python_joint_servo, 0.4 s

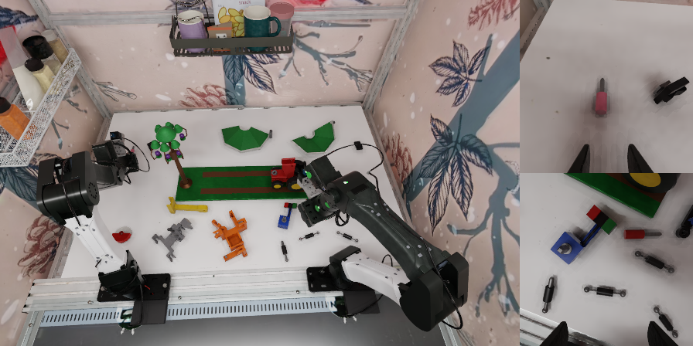R joints 26 54 45 -66 1 1, 163 -225 132, 23 12 -97, 42 -91 -1, 63. L joints 15 110 48 24 7 5, 459 408 45, 79 9 -61, 12 -99 0, 31. Camera -193 -48 893, 55 -3 -83, -4 -100 0
right.servo_j([0.458, 0.951, 0.793, -1.152, 0.011, 0.021])
right.gripper.move(0.063)
left.servo_j([0.265, 1.919, 0.846, 0.419, 0.127, 0.087])
left.gripper.move(0.031)

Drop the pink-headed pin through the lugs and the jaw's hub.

left.servo_j([0.279, 1.994, 0.922, 0.498, 0.148, 0.106])
left.gripper.move(0.032)
